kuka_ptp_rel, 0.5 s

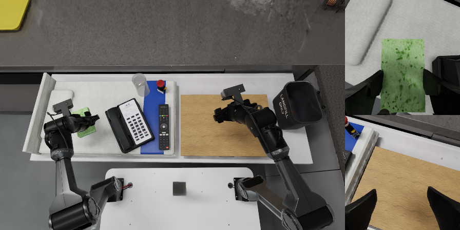R joints 20 67 -64 -1 59 3, 281 -194 234, 49 17 -86, 31 -95 0, 83. L joints 21 69 -54 0 55 -3, 257 392 182, 39 20 -90, 40 -92 -3, 61. Camera 13 -9 933, 34 3 -94, -1 -100 -4

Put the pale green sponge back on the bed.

R: GRIP(84.2)
L: PTP_REL {A1 4.15, A2 4.60, A3 10.84, A4 -2.02, A5 -15.03, A6 3.41}
L: GRIP(19.4)
